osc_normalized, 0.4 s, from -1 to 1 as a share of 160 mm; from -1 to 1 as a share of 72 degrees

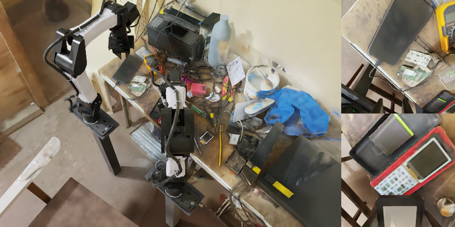R 197 -31 57, 2 15 -99, 89 -44 -5, 47. L 249 272 152, 0 0 -100, 71 -70 0, 18. Camera -286 -451 1211, 38 32 -87, 66 -75 1

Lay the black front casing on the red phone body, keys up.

[0.233, 0.181, -0.059, -0.018, 0.000, -0.505, 0.06, 0.000, 0.000, 0.000, 0.000, 0.000, 0.000, 0.62]
